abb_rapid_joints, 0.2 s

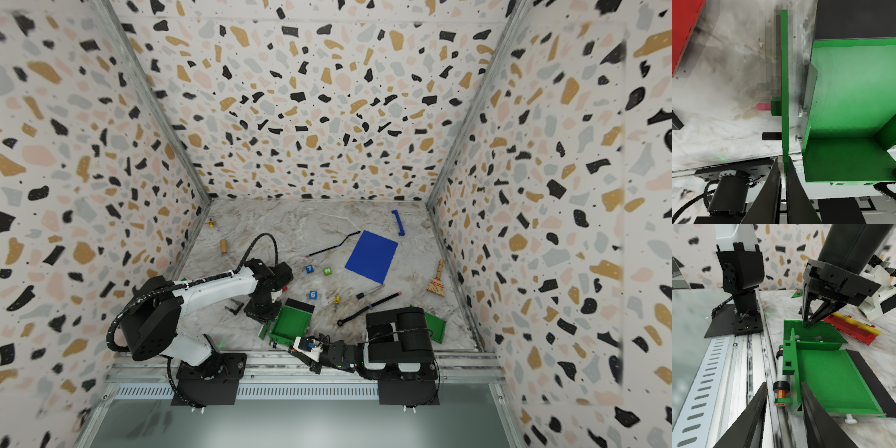R joints 90 102 8 77 14 2, 43 44 55, 24 93 -29, 97 -24 5, 34. L joints -46 87 53 -68 7 -28, 120 153 55, -23 6 -97, -28 -96 1, 7. Camera -133 -52 872, 64 -3 -76, 0 -100 4
T_ROB_R: MoveAbsJ [89.7,101.9,8.5,76.8,13.6,1.6], vmax, fine, tool0;
T_ROB_R: g_MoveTo 34.3;
T_ROB_L: MoveAbsJ [-45.8,87.3,52.6,-67.6,7.2,-27.7], vmax, fine, tool0;
T_ROB_L: g_MoveTo 6.6;

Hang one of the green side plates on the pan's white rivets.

T_ROB_R: MoveAbsJ [88.4,104.7,10.9,78.5,13.5,3.7], vmax, fine, tool0;
T_ROB_R: g_MoveTo 33.8;
T_ROB_L: g_MoveTo 0.0;
